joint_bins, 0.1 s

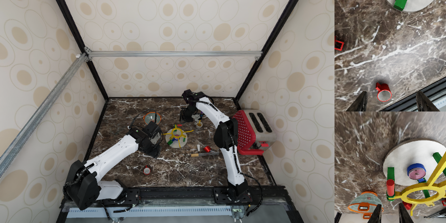R joints 25 134 129 -77 -18 111, 417 -49 117, -3 35 -94, -100 -9 -1, 24. L joints -37 76 60 -60 6 -12, 197 129 132, 11 -22 -97, -45 -88 14, 63. Camera -120 66 885, 63 -2 -77, -2 -100 1

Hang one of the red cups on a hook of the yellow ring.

128 128 128 128 128 128 66 124 126 123 126 125 113 176
